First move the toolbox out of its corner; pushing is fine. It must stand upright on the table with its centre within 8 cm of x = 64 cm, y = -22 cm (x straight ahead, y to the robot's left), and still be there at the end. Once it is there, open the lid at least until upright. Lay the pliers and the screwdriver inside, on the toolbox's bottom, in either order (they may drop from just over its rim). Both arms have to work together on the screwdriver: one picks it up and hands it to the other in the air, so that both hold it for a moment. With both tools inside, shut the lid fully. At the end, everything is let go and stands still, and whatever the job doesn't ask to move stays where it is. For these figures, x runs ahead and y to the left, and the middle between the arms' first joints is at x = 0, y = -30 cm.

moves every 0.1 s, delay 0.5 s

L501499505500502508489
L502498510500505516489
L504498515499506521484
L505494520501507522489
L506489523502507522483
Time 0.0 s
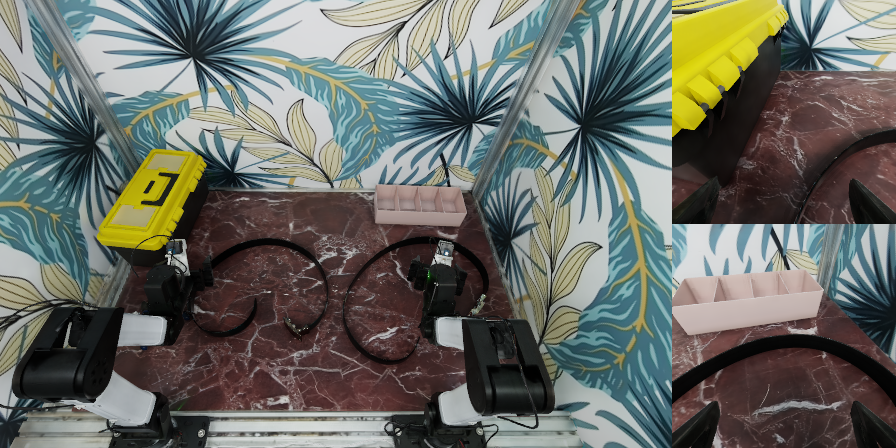C552 R566697373528535589596496471093 L397698375490532594599505509093

L506490522502507521489
L506490523502506521484
L506492523502506521489
L504493524502506521483
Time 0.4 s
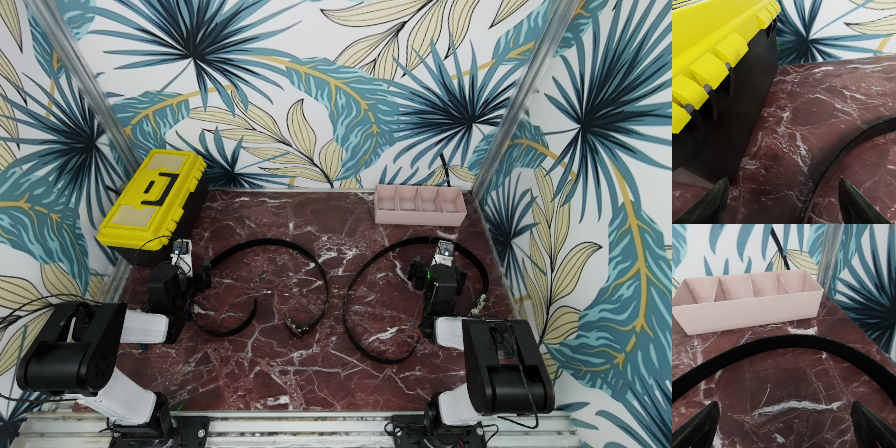C552 R566697373528535589596496471093 L398700376490534594598517505075

L503494525501506521489
L501494529501504521485
L500495531500503521491
L498499534497499521490
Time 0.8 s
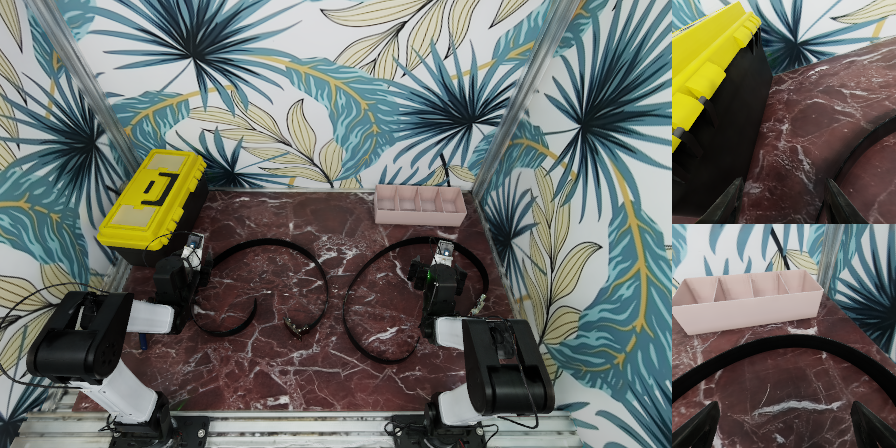C552 R566697373528535589596496471093 L400699382491532594594535497054

L496503536494496520495
L495504540493494520492
L493506542493494520495
L493507531494495515500
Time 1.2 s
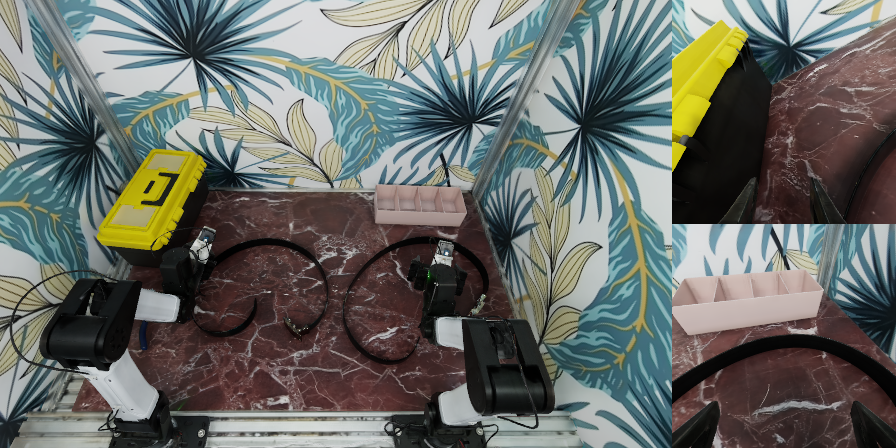C552 R566697373528535589596496471093 L401699389490531595585552492034

L493508531494495515495
L494507534494495516495
L496504531495496513500
L497504533495496514495
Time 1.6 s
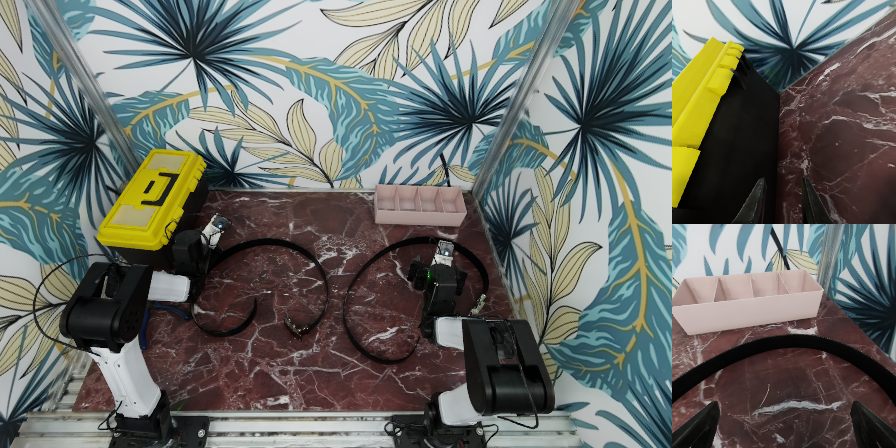C552 R566697373528535589596496471093 L401698402483531593574566491024

L496506534494496515495
L496505531495496513500
L496507532494496514500
L495508534493495515500
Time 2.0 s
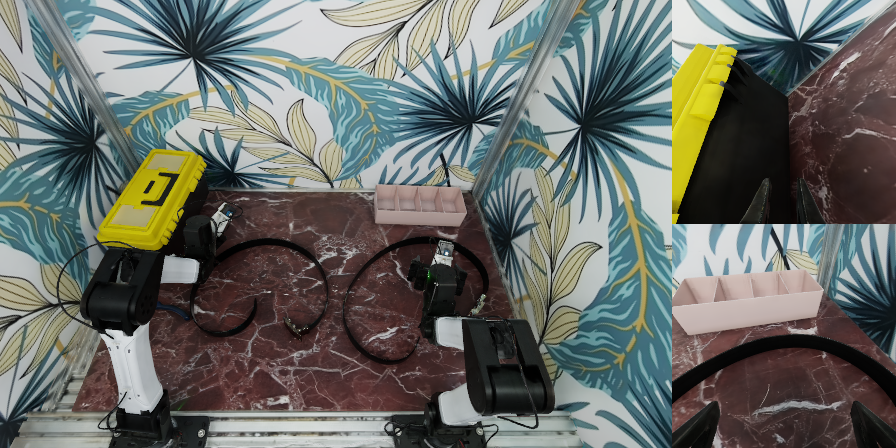C552 R566697373528535589596496471093 L399700415473532591563577491018

L497506530494496513500
L497507531494496514494
L497508533493496515494
L498506530494497513500
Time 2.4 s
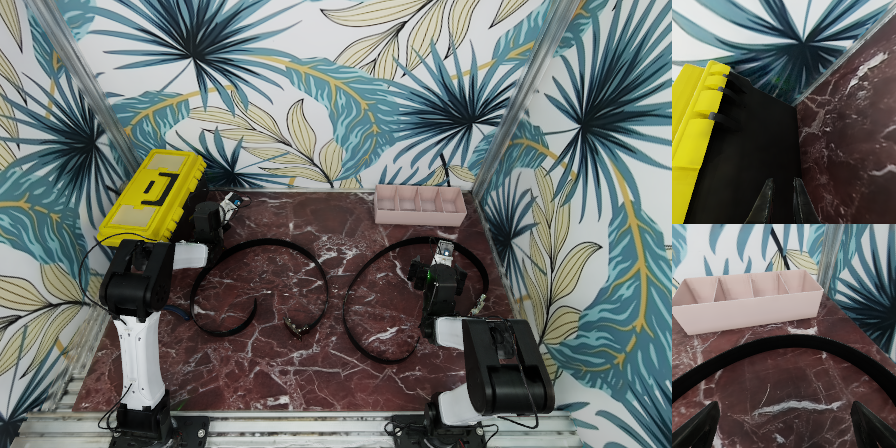C552 R566697373528535589596496471093 L399701424467532589555583490014

L497506530495497512495
L497505531496497511495
L492501530500498507500
L486502520500500503500
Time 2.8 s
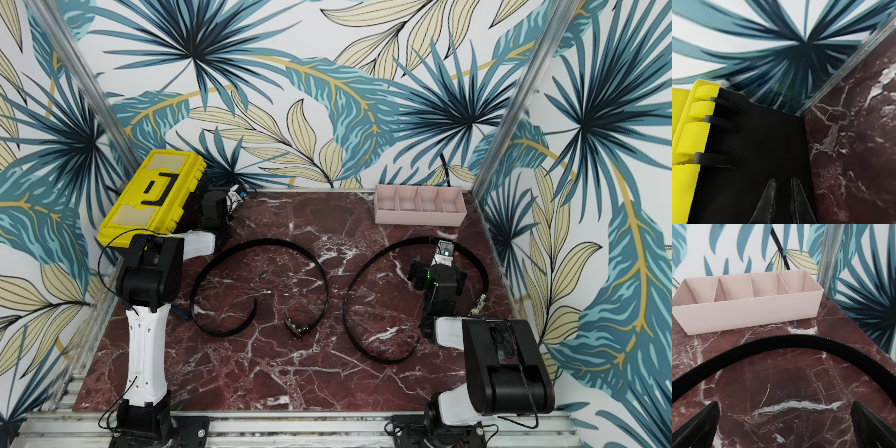C552 R566697373528535589596496471093 L398701435461531587545589489008

L478505508499499501500
L472504506499498501500
L468505506499495501500
L470507507498492501500
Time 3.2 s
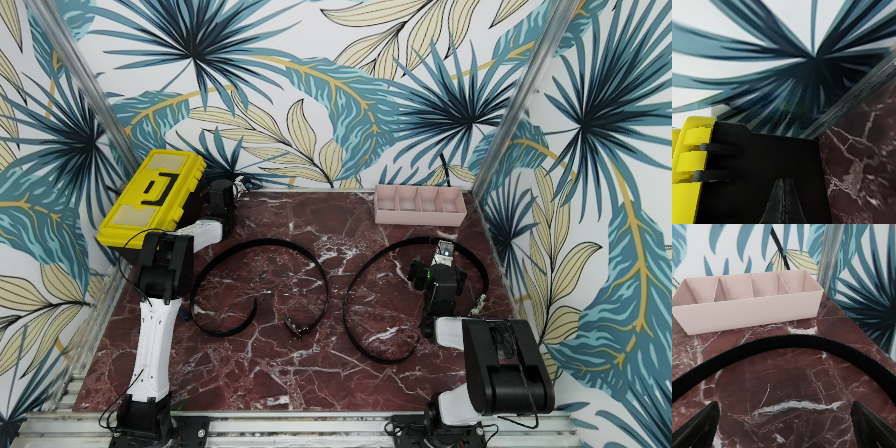C552 R566697373528535589596496471093 L397701446456527585535593489000

L472506509498491500500
L468503509499489500500
L468501507500489500500
L466500505500490500500
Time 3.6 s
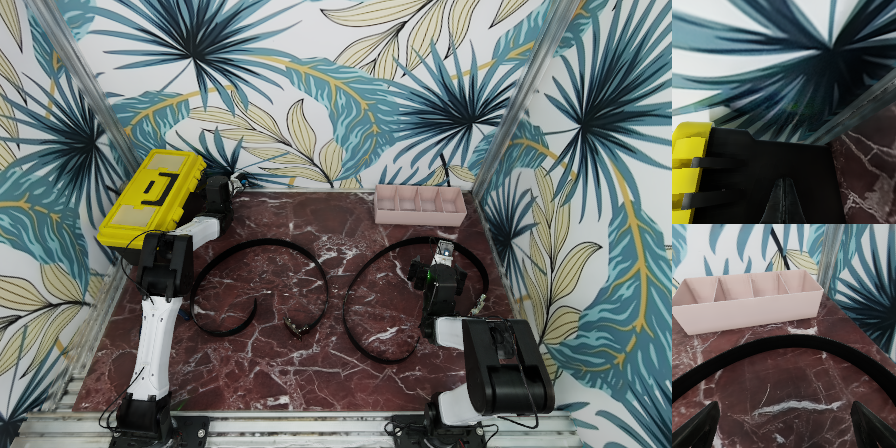C552 R566697373528535589596496471093 L391702449454527584534593489000

L466499503501491500500
L467498502502491499500
L470496502503492499500
L472495502503492499500
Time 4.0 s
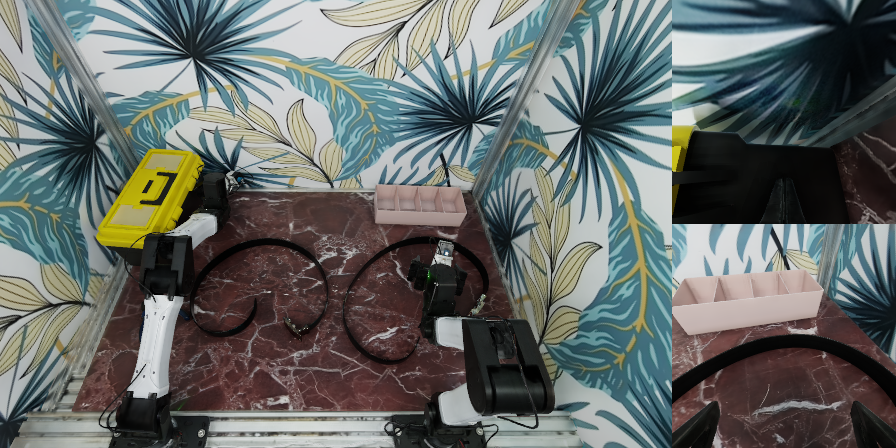C552 R566697373528535589596496471093 L387703452450529582534593488000

L473494502504492500500
L474493502504493500500
L474493502504493500500
L477494500504494500500
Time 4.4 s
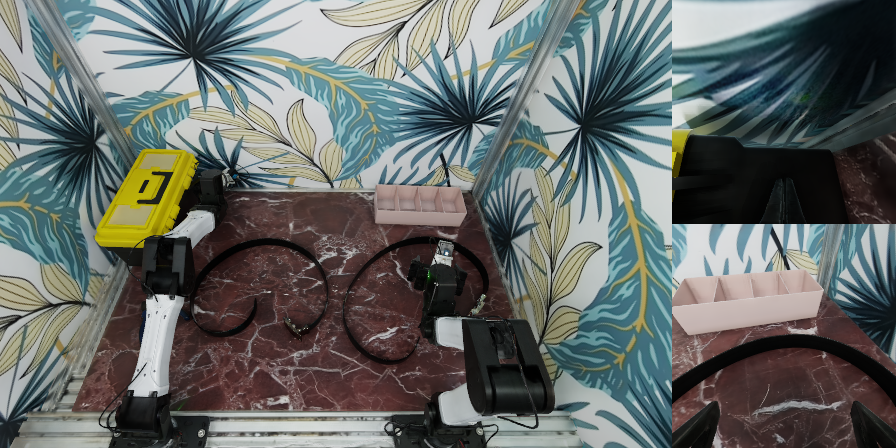C552 R566697373528535589596496471093 L382704454447529579534593488000

L479494500504494500500
L481494499504494499500
L481494499504494499500
L481494499504494500500
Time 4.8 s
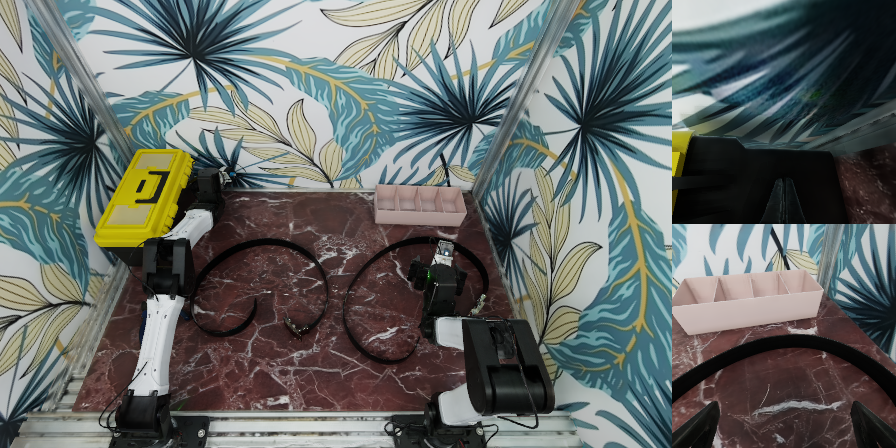C552 R566697373528535589596496471093 L380703455445529578534593490000

L481495499503495500500
L483495498503495500500
L486495498503496500500
L492496499502497500500
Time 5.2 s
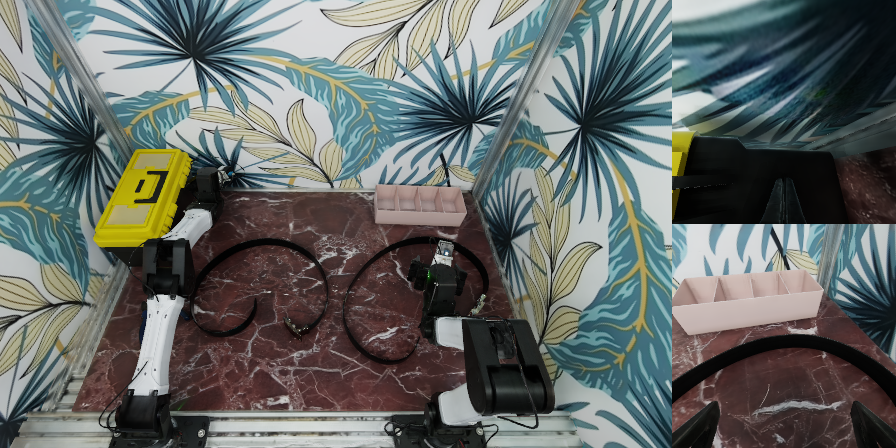C552 R566697373528535589596496471093 L379703455444529578534593490000

L497496500
L497496501
L498496500
L498496500
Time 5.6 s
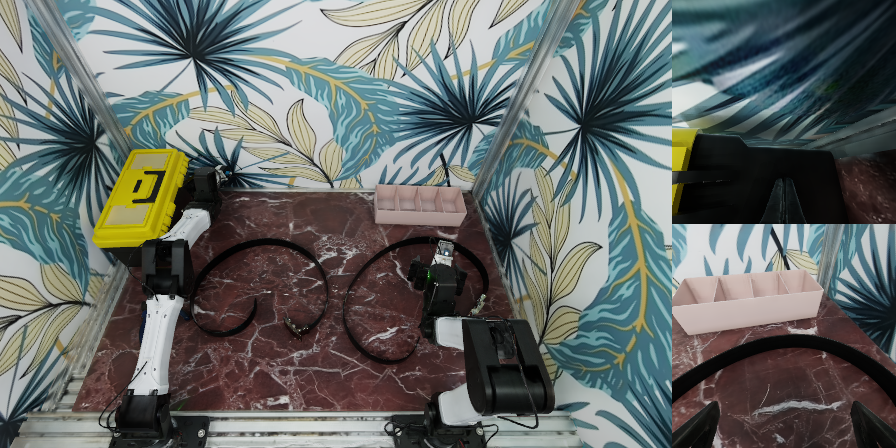C552 R566697373528535589596496471093 L376703455442528577535593492000

L498497500
L498497500
L498497500
L498497500
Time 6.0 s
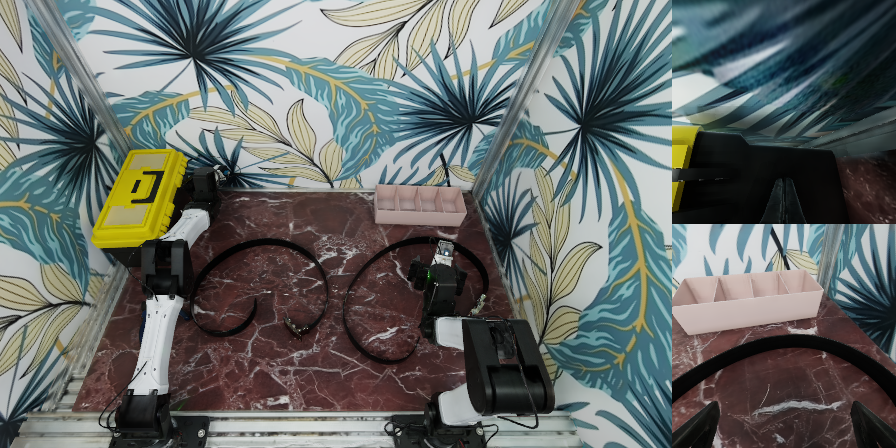C552 R566697373528535589596496471093 L375703455441527576535594494000

L499497500
L499497500
L499497500
L499497500
L499497500
L499497500
L509487499504507503500
L520476498508514505500
L528475492506519507500
L540467493506522507500
L547466493505523508500
L553469493504525508500
L556468493504526508500
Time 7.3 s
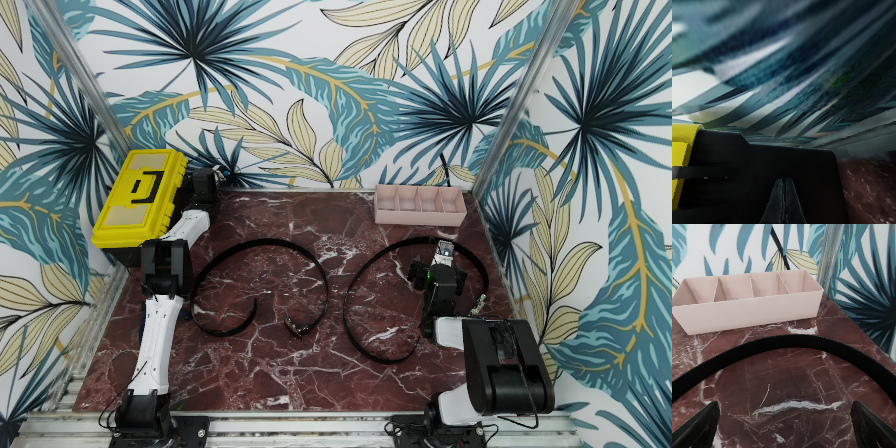C552 R566697373528535589596496471093 L374704454441526577534594494000

L558470491504527508500
L557472488504526507500
L555479484502526507500
L551485478501521506500
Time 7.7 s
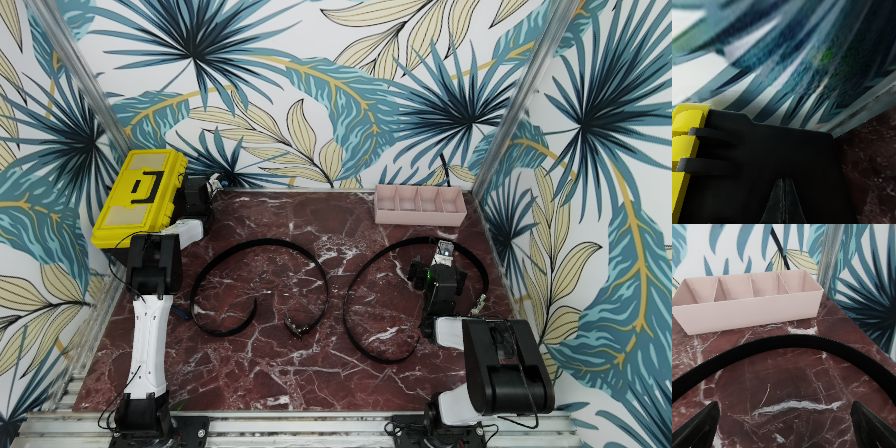C552 R566697373528535589596496471093 L376702448450522584529595492000

L547487474501517505500
L543488467501514504500
L540487463501513503500
L537487460501513503500
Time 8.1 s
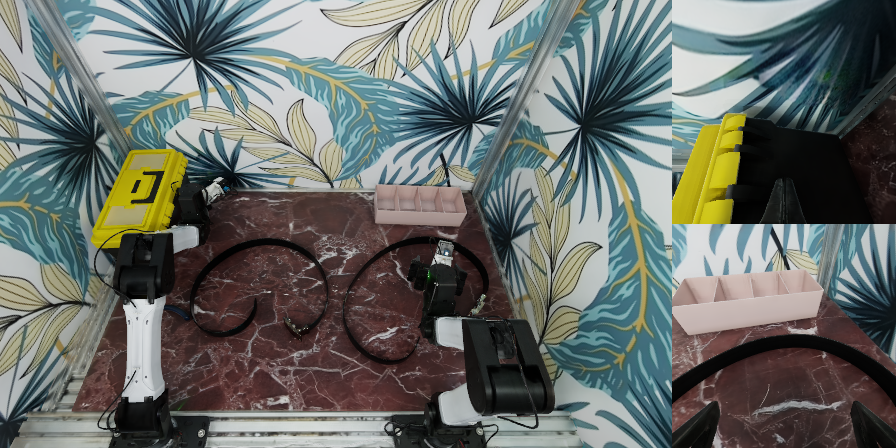C552 R566697373528535589596496471093 L382695443462517591522597491000

L537487460501513503500
L535491474501512503500
L535493473500512503500
L534496468500512503500
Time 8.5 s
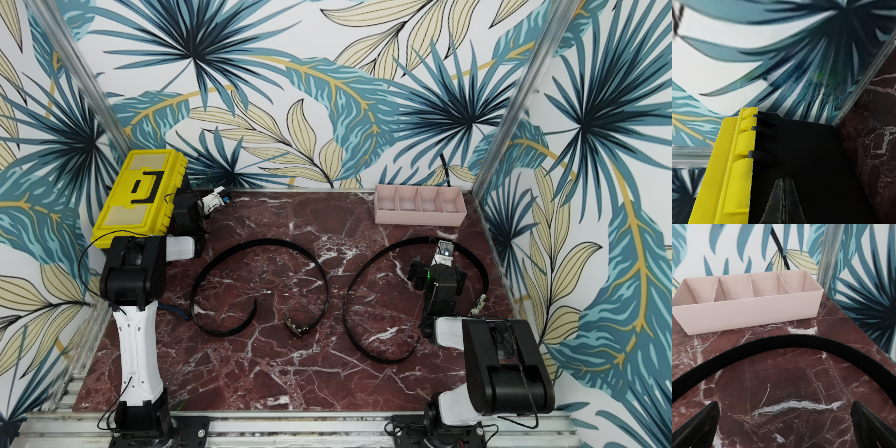C552 R566697373528535589596496471093 L385693432468515594518598490000

L533501472498512503500
L532497471499512503500
L532495469499512503500
L532500473498511503500
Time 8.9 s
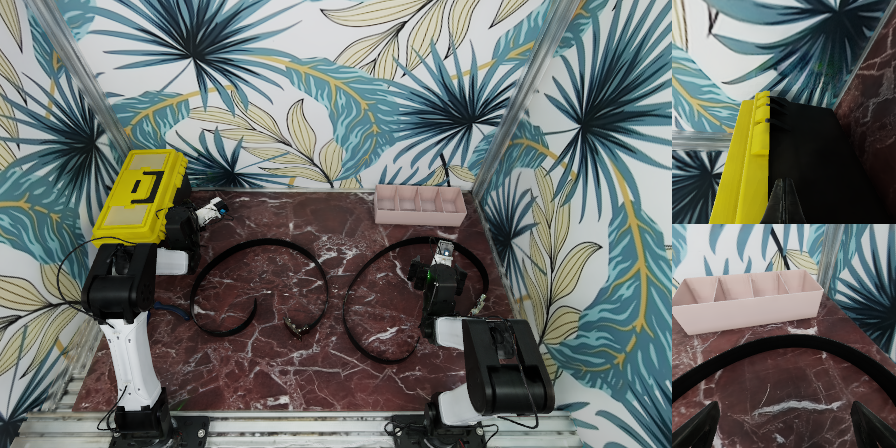C552 R566697373528535589596496471093 L386689420470512595516598492000

L531498471499511503500
L531499468499512503500
L530504472497512503500
L530501471498512503500
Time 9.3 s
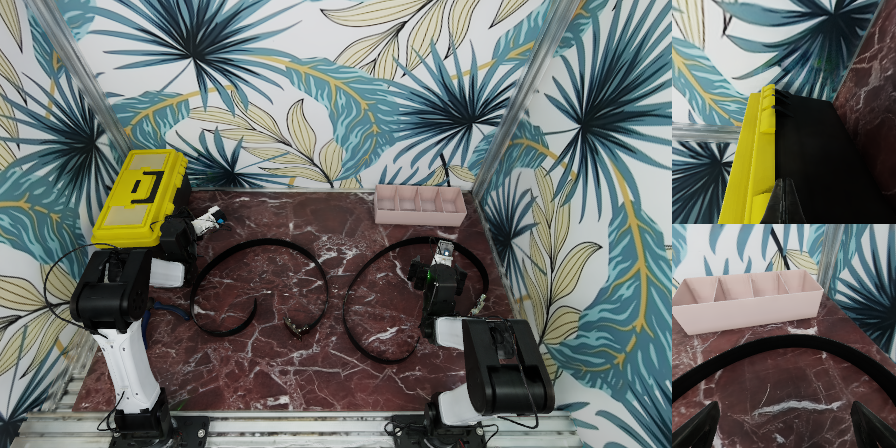C552 R566697373528535589596496471093 L387688410472511595515599493000

L528499467498512503500
L527504472497511502500
L527502470497511503500
L527503467497512503500
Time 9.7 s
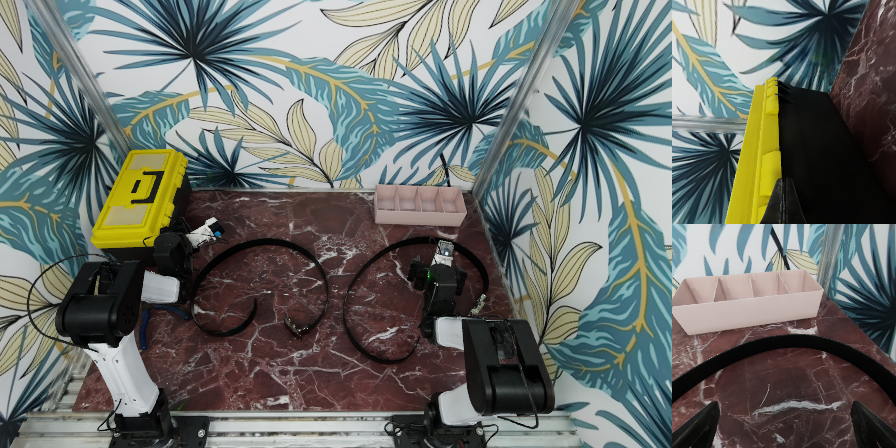C552 R566697373528535589596496471093 L388686398474511596513599493000

L527508471496512503500
L525506471496512503500
L524506470496513503500
L520509465496514503500
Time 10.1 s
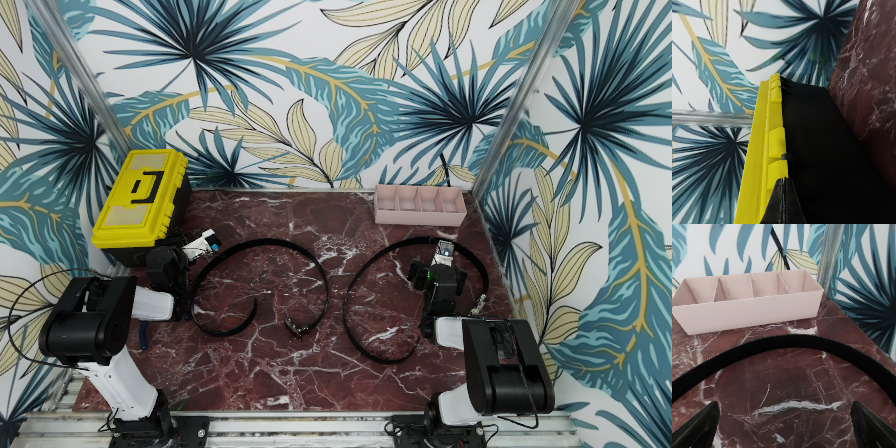C552 R566697373528535589596496471093 L389684390475509596512599494000

L517507466497515503500
L511508473497515502514
L509508477497516502508
L505507483498516501509
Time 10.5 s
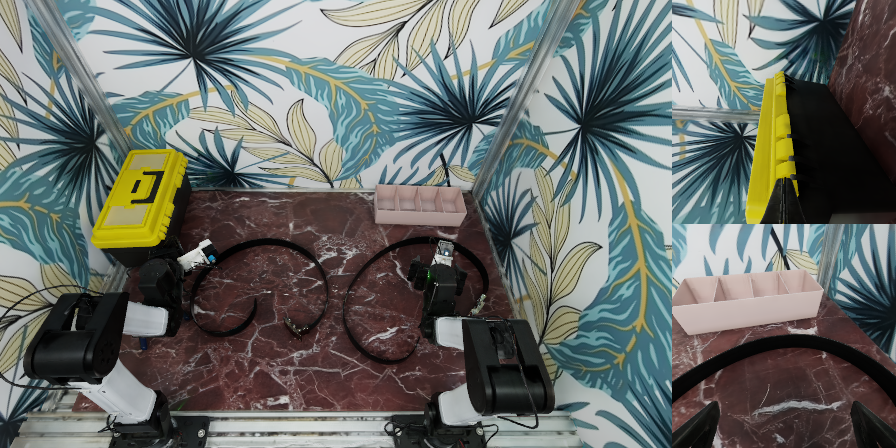C552 R566697373528535589596496471093 L390683381477508597511599494000

L503508486498516501500
L498510491497516501510
L494510495498516501507
L491512499497515500510
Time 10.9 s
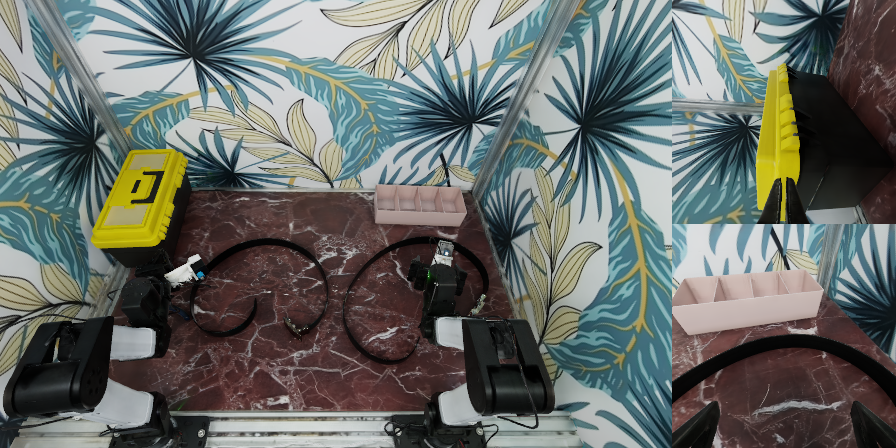C552 R566697373528535589596496471093 L386681370479507597510599495006

L490514503497515499507
L503511506497515500500
L502510507498515499507
L498511506497514499507
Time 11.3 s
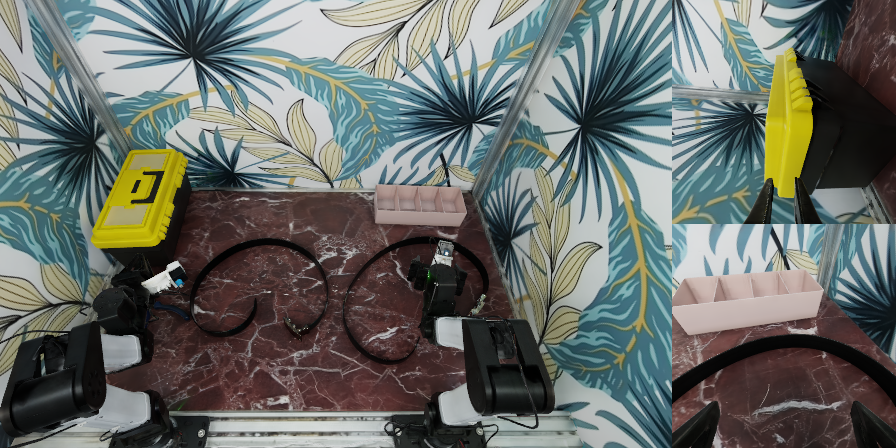C552 R566697373528535589596496471093 L374680365479504598509600498016

L500512506497513498500
L496513506497512498507
L495514507496513497507
L499515508496512497500
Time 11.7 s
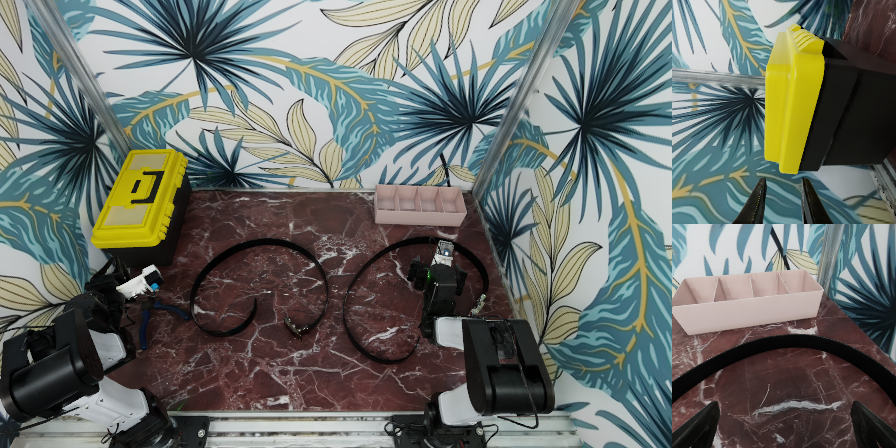C552 R566697373528535589596496471093 L362680363479503598509600499026

L495515507496511496507
L494518508496511495507
L497519509496511495500
L496518512496509495506
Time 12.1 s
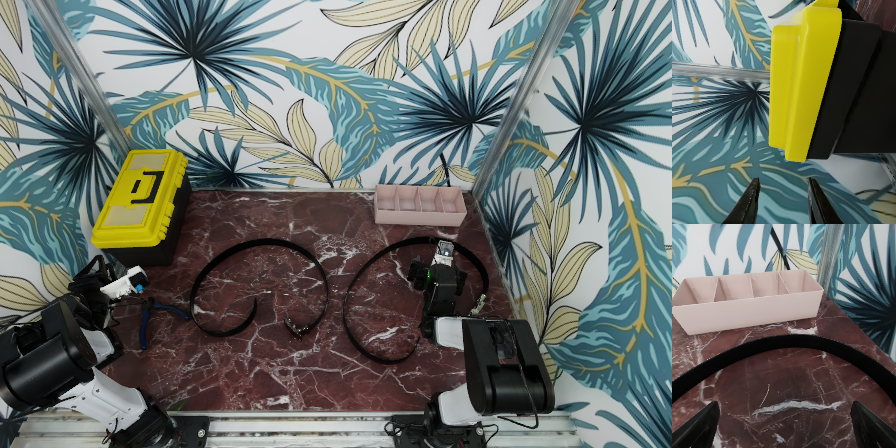C552 R566697373528535589596496471093 L353680362480501598508600500036

L499517516496510495506
L499516523496510497500
L501519527496510498500
L509522533495511498500
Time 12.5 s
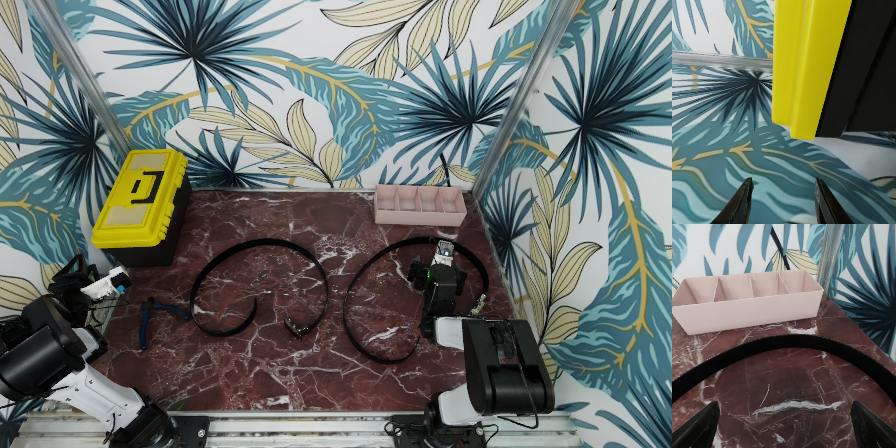C552 R566697373528535589596496471093 L342679361479500598507600502044

L515524537494511498500
L519522537494512499500
L519522535494511499500
L518525530493509498500
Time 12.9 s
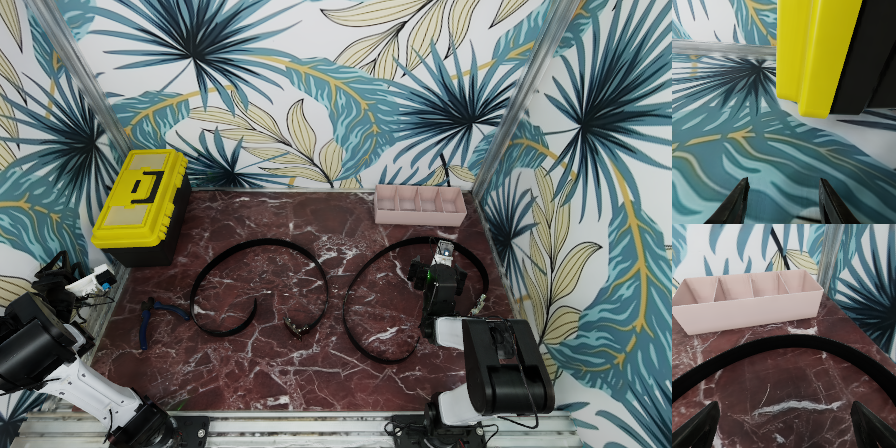C552 R566697373528535589596496471093 L334678363479497598504600504050

L518527524493508496500
L518526521493508496500
L518525521493508496500
L518524521493508496500
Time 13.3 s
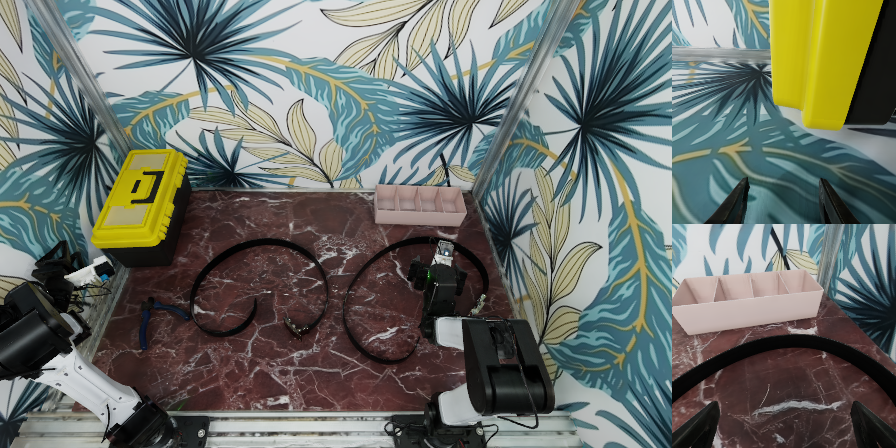C552 R566697373528535589596496471093 L331678371483495598500600505050

L517524522493507495500
L517525521493507495500
L516525521493507495500
L516526518493506495500
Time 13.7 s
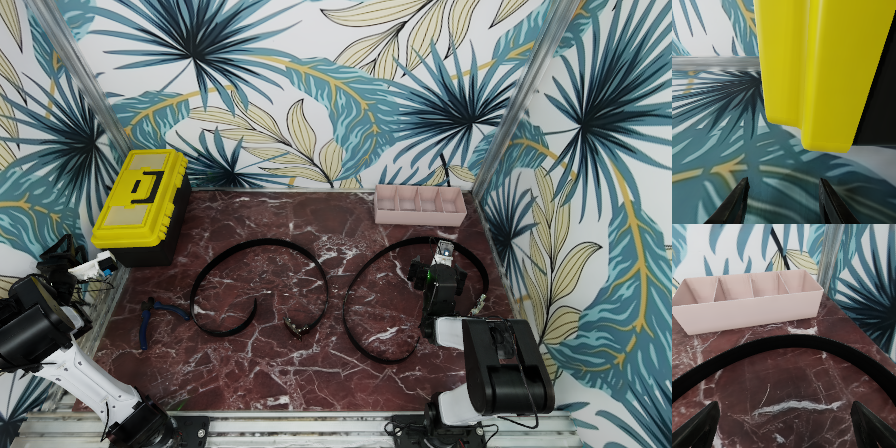C552 R566697373528535589596496471093 L332678375486495599497600505050

L516525515493506494500
L516525513493505494500
L516525513493505494500
L515525513493505494500
